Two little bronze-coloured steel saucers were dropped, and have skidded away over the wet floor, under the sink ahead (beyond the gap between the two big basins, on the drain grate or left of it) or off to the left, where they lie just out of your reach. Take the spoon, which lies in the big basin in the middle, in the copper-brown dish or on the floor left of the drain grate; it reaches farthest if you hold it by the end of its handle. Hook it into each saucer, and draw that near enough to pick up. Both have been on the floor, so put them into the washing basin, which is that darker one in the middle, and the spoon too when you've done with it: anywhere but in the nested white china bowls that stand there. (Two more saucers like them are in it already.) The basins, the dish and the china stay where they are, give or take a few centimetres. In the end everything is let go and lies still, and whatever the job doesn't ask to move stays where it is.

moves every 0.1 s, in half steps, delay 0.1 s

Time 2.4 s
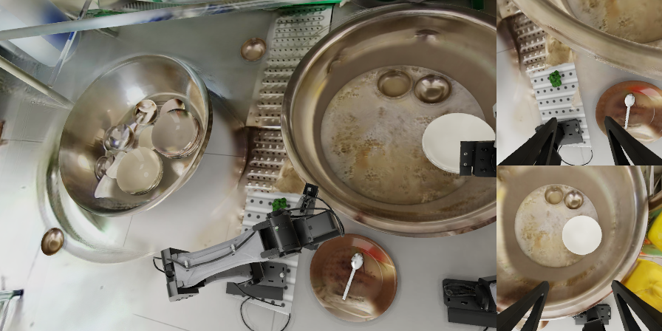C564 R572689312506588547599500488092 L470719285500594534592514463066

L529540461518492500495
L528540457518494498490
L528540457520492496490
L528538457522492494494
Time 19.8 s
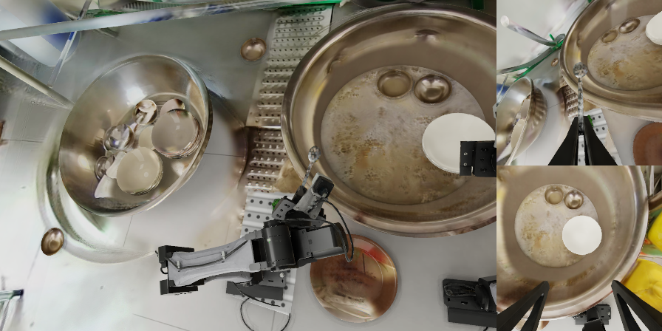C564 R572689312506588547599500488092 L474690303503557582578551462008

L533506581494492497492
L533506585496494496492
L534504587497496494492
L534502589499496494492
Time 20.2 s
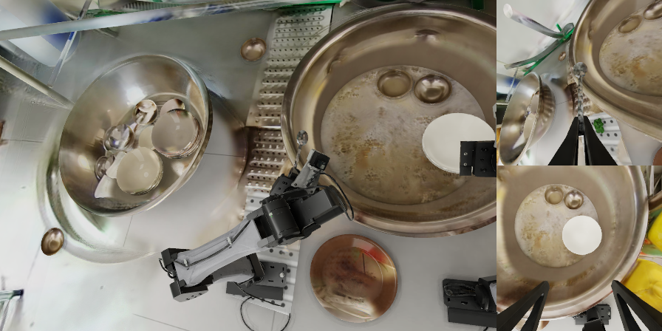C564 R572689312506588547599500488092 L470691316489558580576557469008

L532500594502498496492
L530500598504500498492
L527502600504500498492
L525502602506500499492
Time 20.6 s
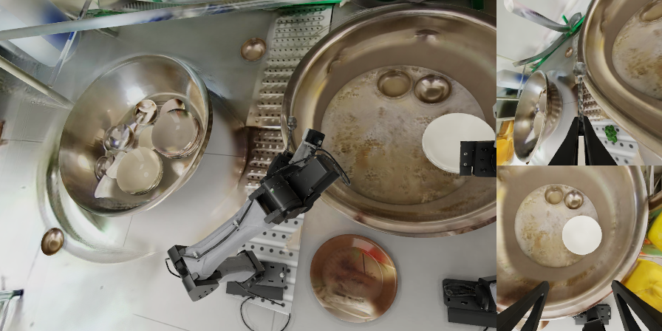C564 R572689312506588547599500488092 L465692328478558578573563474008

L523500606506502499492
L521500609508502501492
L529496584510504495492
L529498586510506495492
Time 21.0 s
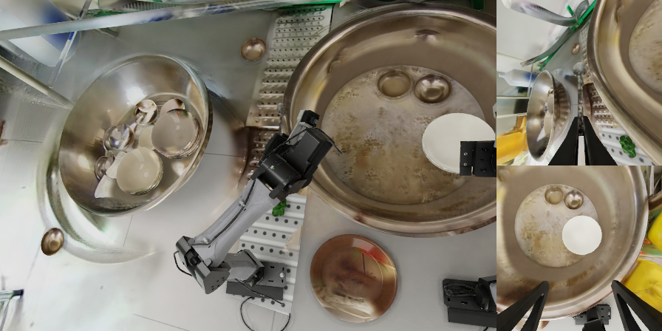C564 R572689312506588547599500488092 L460694340468556576567570476008

L524498592510506497492
L514498611510502499492
L520500591512502495492
L522500592512506495492
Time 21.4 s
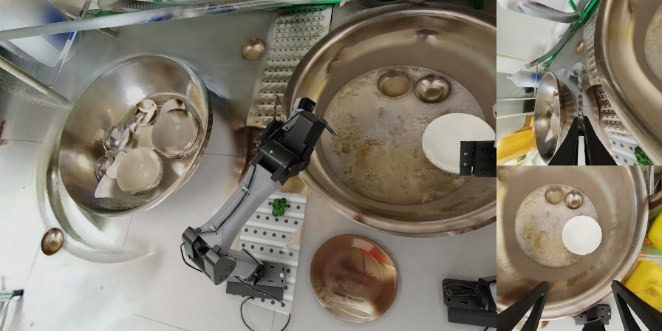C564 R572689312506588547599500488092 L457695350462555575561575476008

L518500597512508497492
L510502616512506499492
L516502597512506495492
L520504597511510493492
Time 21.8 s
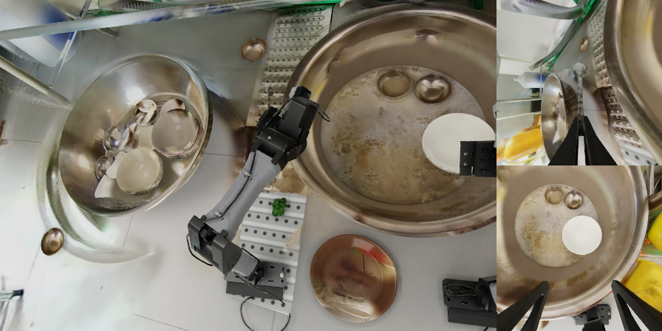C564 R572689312506588547599500488092 L453697360457553573556579475008

L521502603511512493492
L514504619511510493492
L519506601511510491492
L521510601511514491492
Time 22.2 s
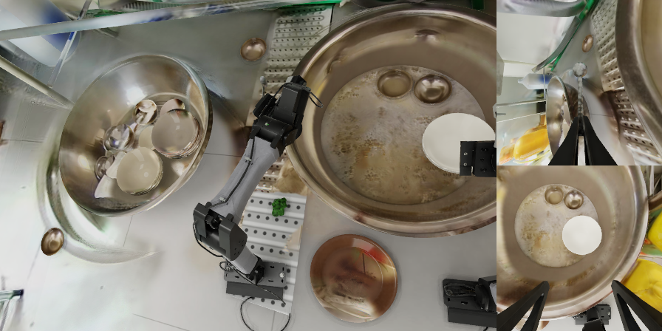C564 R572689312506588547599500488092 L449698370454552572551582474008

L519508605513516491492
L511508624513518491492
L515506605515516489492
L517508605515518491492
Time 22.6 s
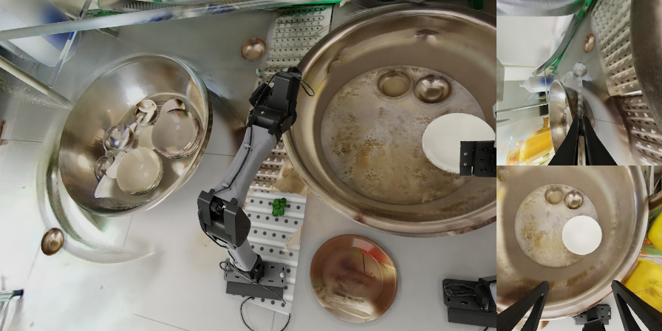C564 R572689312506588547599500488092 L445701380453552572546583471008

L517506609515520491492
L515508625517522490492
L513506607517520488492
L509508606517522490492
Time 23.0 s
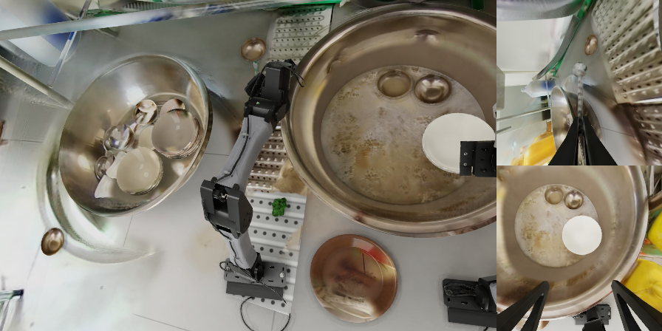C564 R572689312506588547599500488092 L441704390454551572543584467008

L511504609519524490492
L507504626521526492492
L509502608521522490492
L507506606521524492492
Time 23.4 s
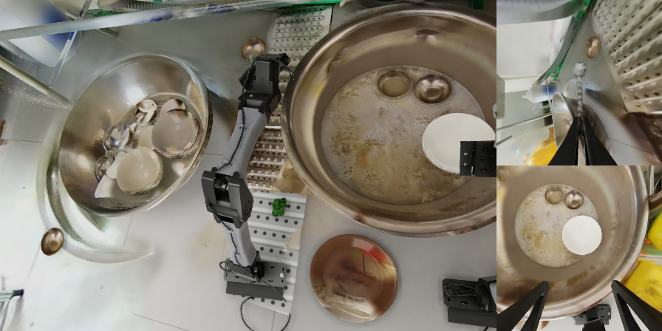C564 R572689312506588547599500488092 L436707400456551574539585464008

L505504610522528494492
L499504625524530494492
L501502606523526492492
L499506602524528494492
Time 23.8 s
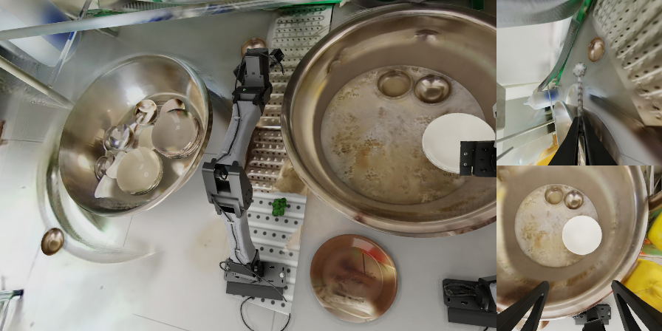C564 R572689312506588547599500488092 L431710410459550576534586462008

L499506604526532498492
L494504617528534500492
L499502600528528498492
L494504597526530500492
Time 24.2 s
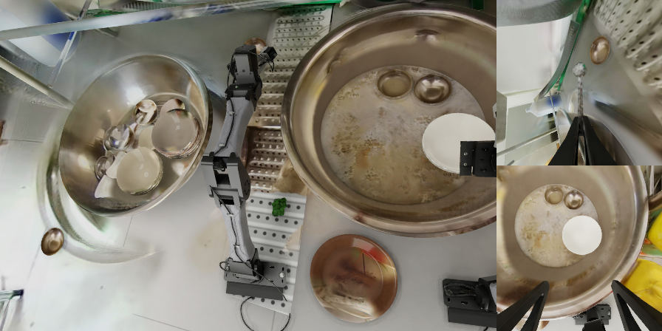C564 R572689312506588547599500488092 L424714419462549579528587460008

L492506599526534502492
L487508609528538504492
L494504591528532500492
L495520583524532502492
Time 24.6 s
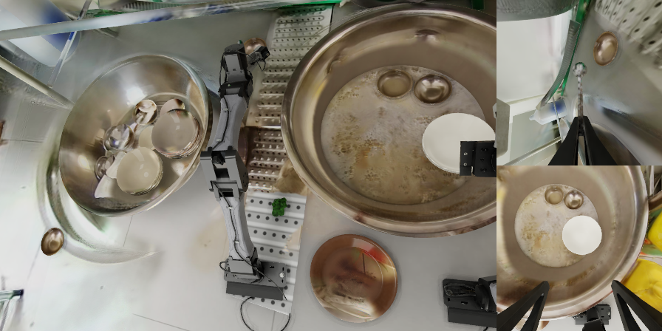C564 R572689312506588547599500488092 L417718428467547582521588458008

L503524582524536504492
L504526588526538504492
L508520574524532502492
L515522559520528500492
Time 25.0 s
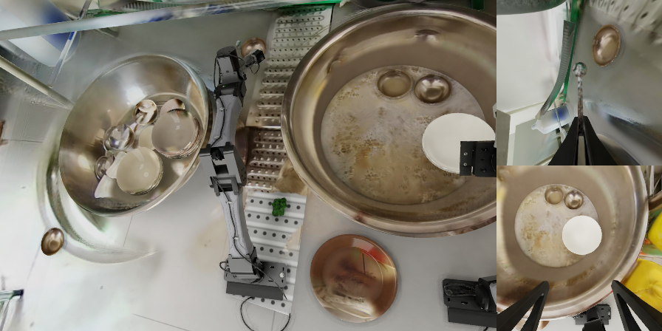C564 R572689312506588547599500488092 L412726434472546584513589456008

L526516550520526498492
L536512549522526496492
L534514547520524494492
L532514545519522492492
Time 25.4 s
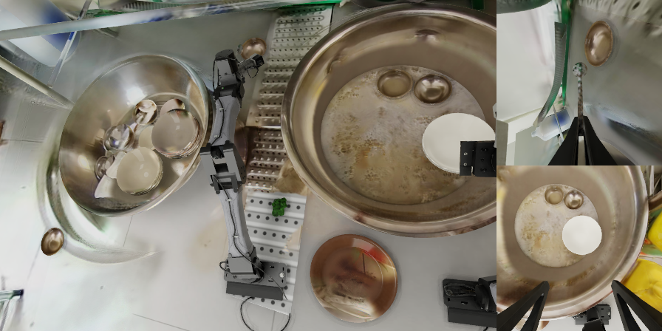C564 R572689312506588547599500488092 L411731436475548584508588453008

L530510544519520492492
L528510542519518492492
L526510540519518492492
L523514538517518492492
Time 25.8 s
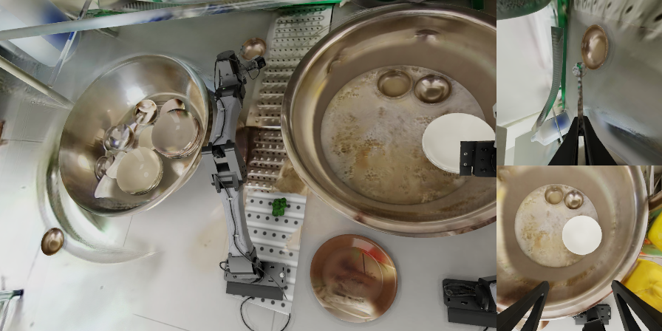C564 R572689312506588547599500488092 L412734437477549584507587452008

L523516538517518492492
L523510538517516492492
L521504536519514492492
L523500534519514492492
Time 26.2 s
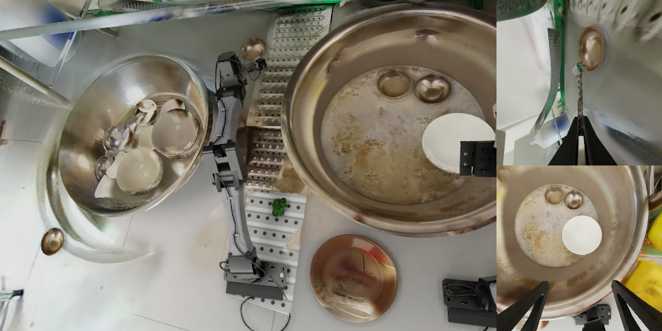C564 R572689312506588547599500488092 L413736438478549584506587451008

L523498532519514492492
L523498532519514492492
L523498532519514490492
L521496532519512492492
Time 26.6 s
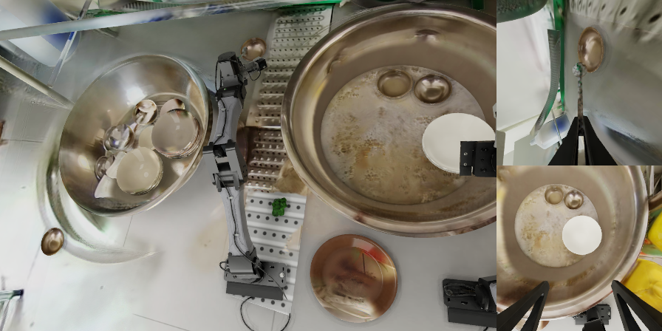C564 R572689312506588547599500488092 L413737438479549584505587451008

L517486529519510492492
L510470523520506494492
L506458520520504496492
L501458516516502499492
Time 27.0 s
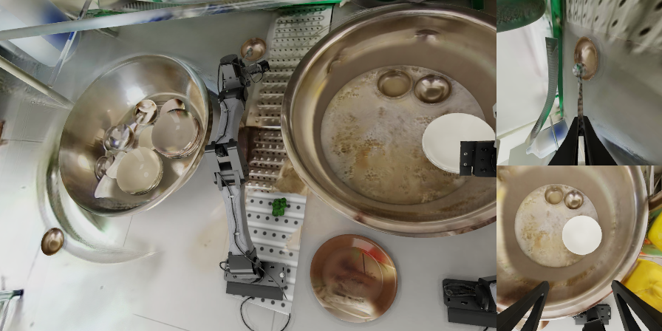C564 R572689312506588547599500488092 L416741440485548586505588452008

L499468510512500499492
L498480504506498499492
L498494500
hold
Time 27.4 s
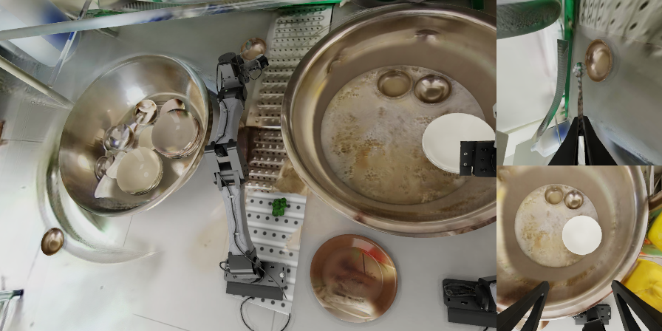C564 R572689312506588547599500488092 L416736442486542589506591458008

hold
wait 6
L500502496
hold
hold
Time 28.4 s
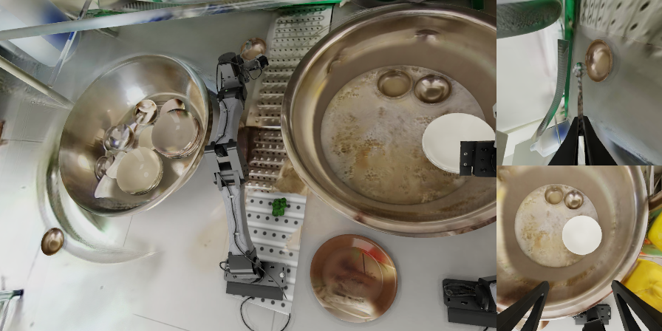C564 R572689312506588547599500488092 L416736442486543589506590458008

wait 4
L500506498
L500512498
L498526498
L498540496
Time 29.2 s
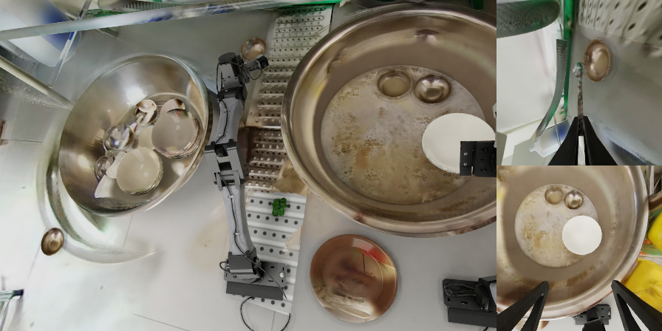C564 R572689312506588547599500488092 L416737442486544589506590457008

L498546496
L498546498
L496542500506500501492
L496540502508500501492
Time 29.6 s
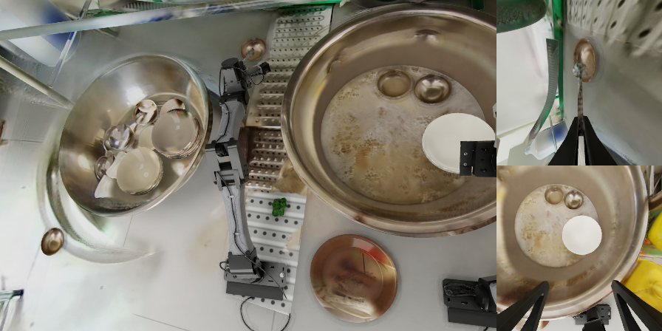C564 R572689312506588547599500488092 L416745440486546588506589454008

L496548500508500501492
L496554498
L496542496
L496526496
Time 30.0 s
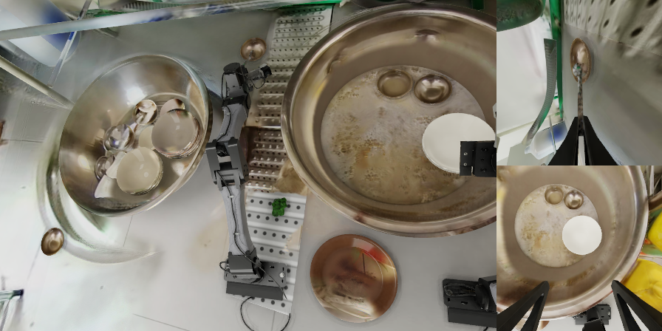C564 R572689312506588547599500488092 L416748440486544589506590457008

L495516492
L495510486504500500492
L494502476
L493492466
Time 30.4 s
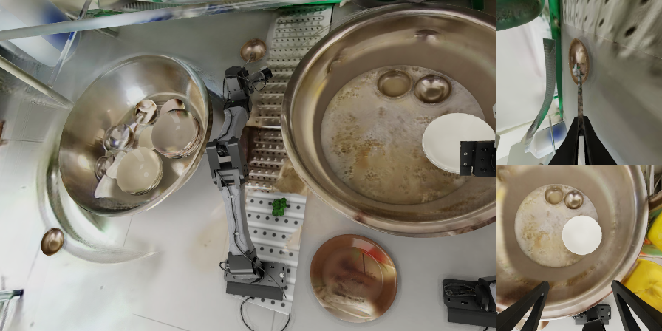C564 R572689312506588547599500488092 L416751439486542590507591459008

L492486455
L491484447502500502492
L491486439
L490486433
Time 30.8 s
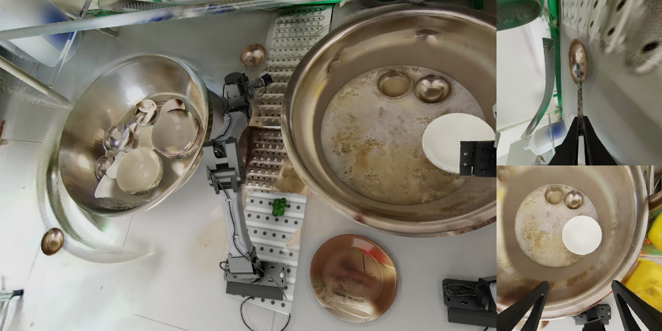C564 R572689312506588547599500488092 L415751432486543589507591458008

L490486429
L490486425
L489488421
L491488418
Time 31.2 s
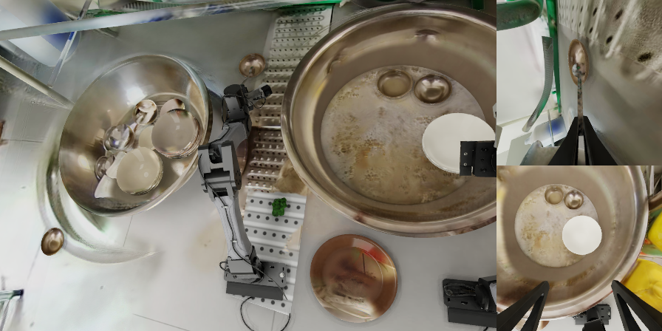C564 R572689312506588547599500488092 L415751421485543589507590458008

L491488414
L492488410
L493488438
L495486438506502501492
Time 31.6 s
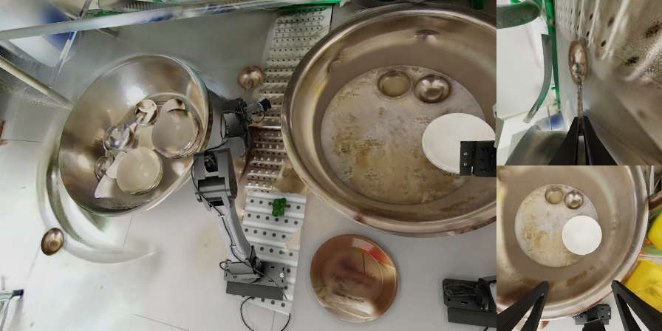C564 R572689312506588547599500488092 L413751407484543589508590458008

L494486430506502501492
L497486436504504502492
L496478434506504501492
L496472430506504503492
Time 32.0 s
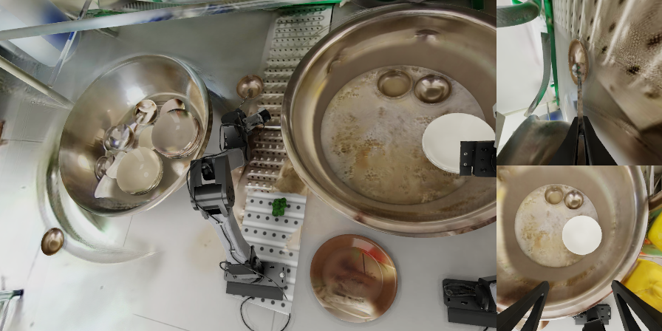C564 R572689312506588547599500488092 L412751397484543589508590458008

L499472442506504503492
L503430464510506503492
L505390484514506503492
L509364485512506501492
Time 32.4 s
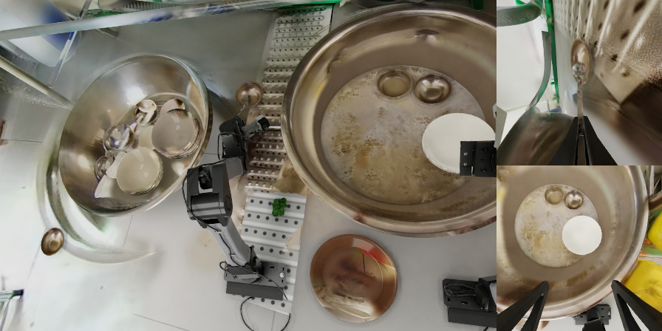C564 R572689312506588547599500488092 L412746389483542589508591459008

L513362485506506501492
L513376487502500496492
L513380491499492492492
L487382483503480486492
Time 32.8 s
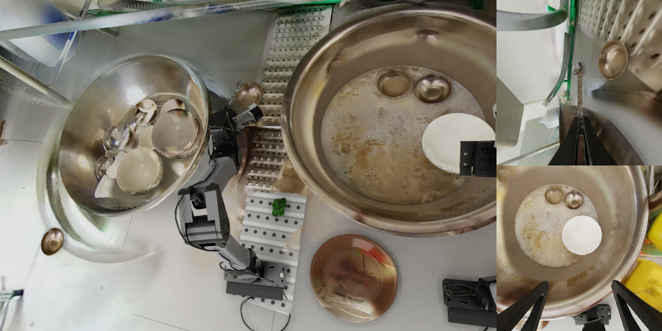C564 R572689312506588547599500488092 L412723388483535592509594466008

L464382475505470484492
L421398467503462484492
L392412461501456484492
L380438460499458486492
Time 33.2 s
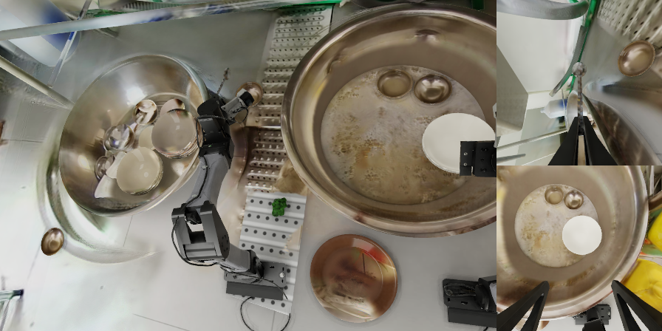C564 R572689312506588547599500488092 L407705387474533591519594471008

L386460460497462490492
L406472462497470492492
L433476472497480494492
L433470472500480496492
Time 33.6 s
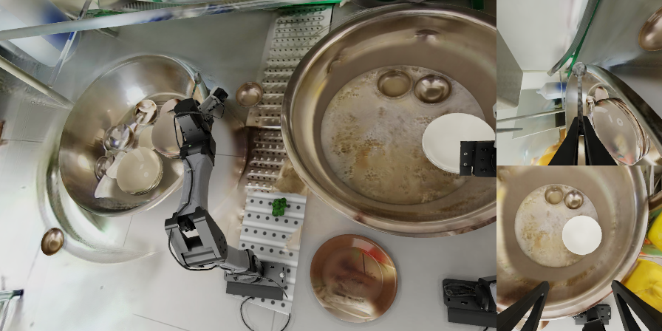C564 R572689312506588547599500488092 L389700382459537584530592474008

L427464470502480498492
L417462465504478498492
L433468472504482498492
L435468469504484498492
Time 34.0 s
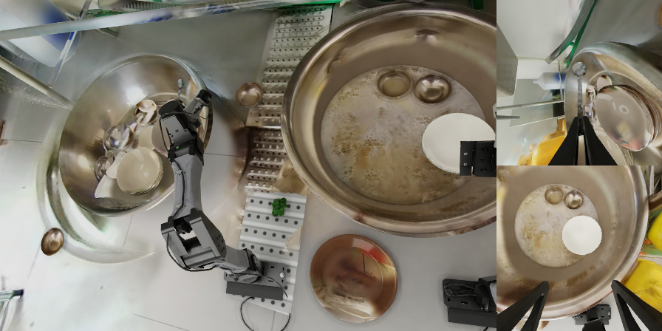C564 R572689312506588547599500488092 L378698378452539578534591476008

L435468469502486498492
L421468465502482498492
L439470471504488498492
L443478473502490498492
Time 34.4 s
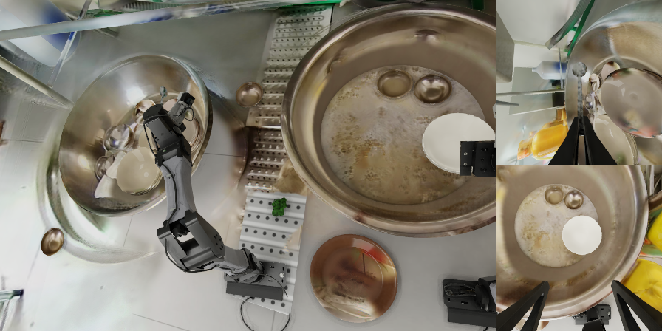C564 R572689312506588547599500488092 L365695372444540573537590480008

L443486471500490498492
L429484466500486496492
L446484477502492498492
L448492476502492496492
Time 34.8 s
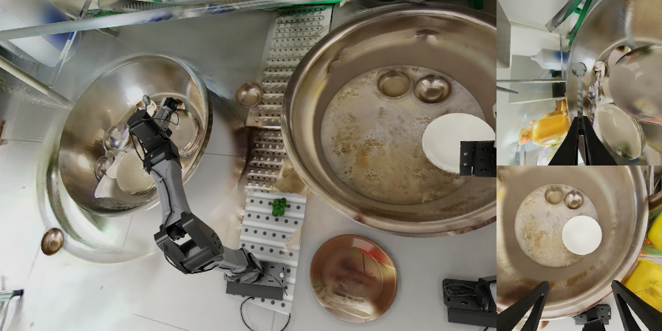C564 R572689312506588547599500488092 L354692366437540567539590483008

L446502477499494494492
L433504468497490494492
L446504479499494494492
L448510480497494494492
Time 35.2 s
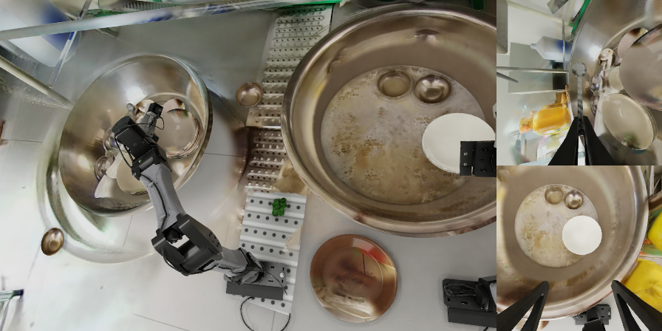C564 R572689312506588547599500488092 L344690359432540561541590487008

L448514478497494492492
L433514470497492492492
L448512476499494494492
L450512476499494494492
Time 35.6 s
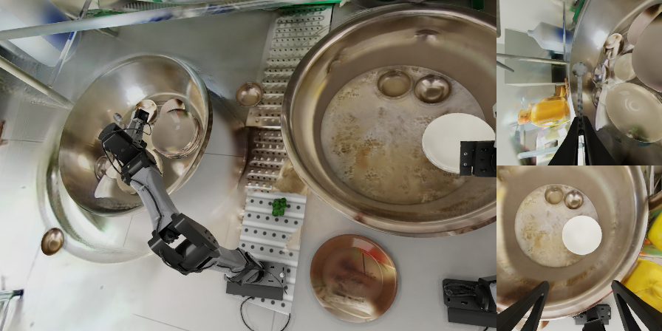C564 R572689312506588547599500488092 L335690353428541556544589490008

L448514476499494494492
L435512467499492494492
L446514475499494494492
L449514472499494494492
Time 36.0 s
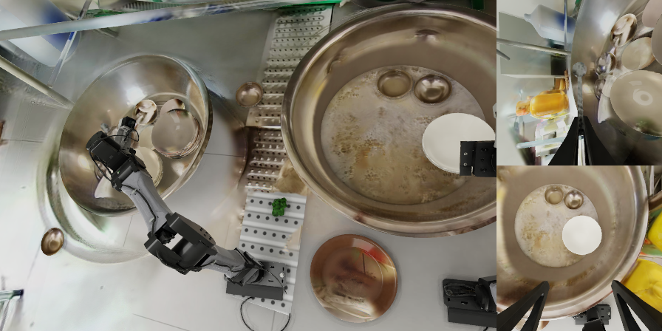C564 R572689312506588547599500488092 L325690346424542550545589493008

L450514474501494494492
L437514467501490494492
L447514472502492496492
L447516472502492496492
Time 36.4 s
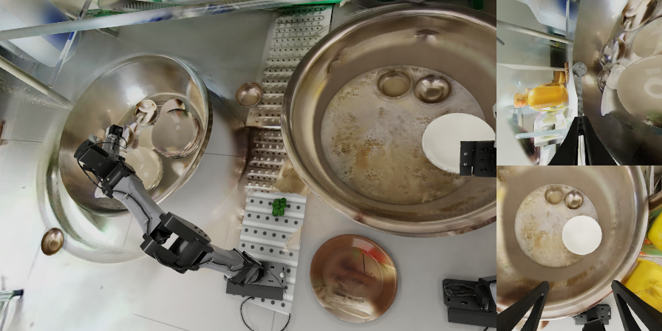C564 R572689312506588547599500488092 L316690339421543544546588497008

L445516471502492496492
L430514462502490496492
L445514473502492496492
L447516472502492496492
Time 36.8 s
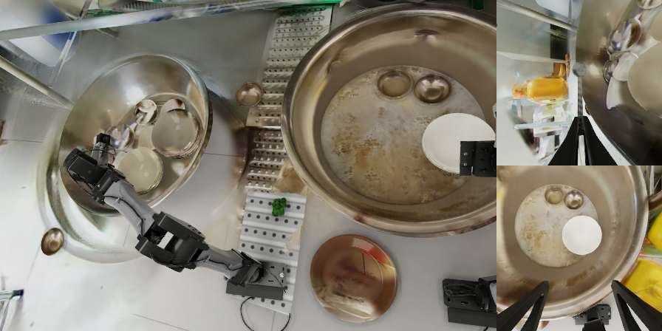C564 R572689312506588547599500488092 L307691332418543537547588501008

L445518473502492498492
L431518464504488498492
L443518471502492498492
L441518471502492500492
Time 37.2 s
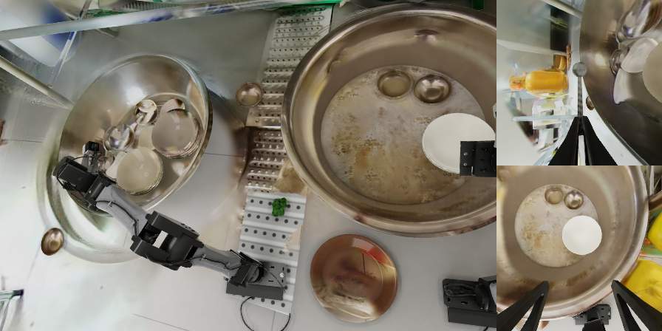C564 R572689312506588547599500488092 L299692325415543531547588505008

L439516471502492500492
L427516464502488502492
L439516471502492502492
L439522469502492502492
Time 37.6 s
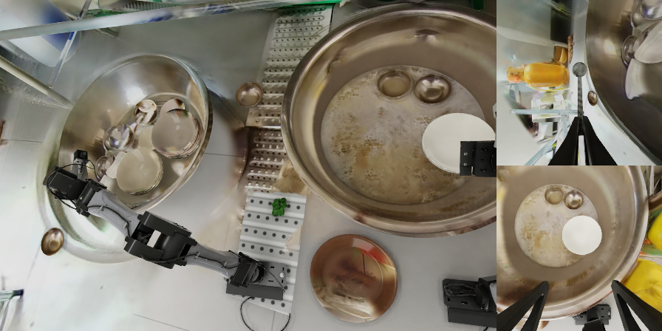C564 R572689312506588547599500488092 L290693319413543525546588508008

L435520471500492504492
L421518463501490506492
L437516471500492504492
L437518467498492504492
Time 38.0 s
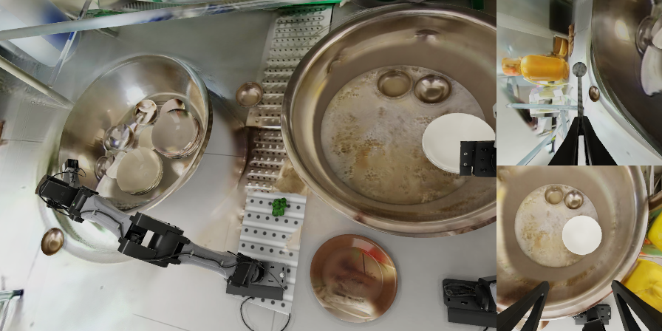C564 R572689312506588547599500488092 L281696312412544520546588511008

L435518467497494506492
L422524460495492506492
L437528465494494504492
L438534461490496505492
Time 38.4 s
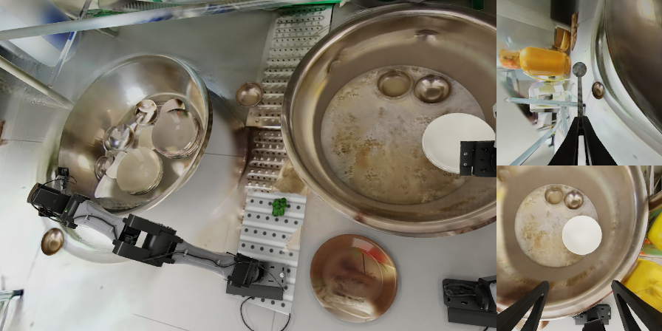C564 R572689312506588547599500488092 L272698306411542515544589514008

L438532459488498505492
L426530454489496507492
L441526463490498505492
L444536461488498503492
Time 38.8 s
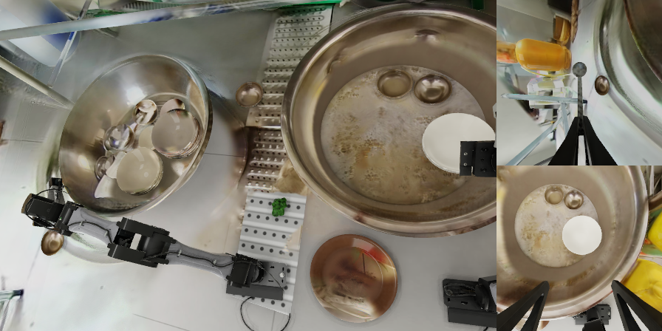C564 R572689312506588547599500488092 L264702299410542509543589513008

L444544461486500503492
L436550453486500503492
L448548460488500501492
L450552458488500501492
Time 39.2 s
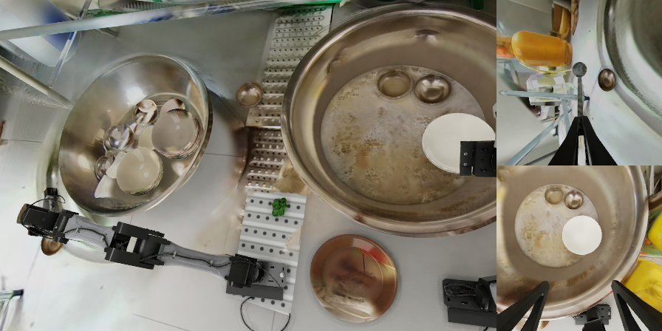C564 R572689312506588547599500488092 L256706292409542505542590512008

L450554458486502501492
L444558455486502501492
L457552466488502501492
L461564465488504499492
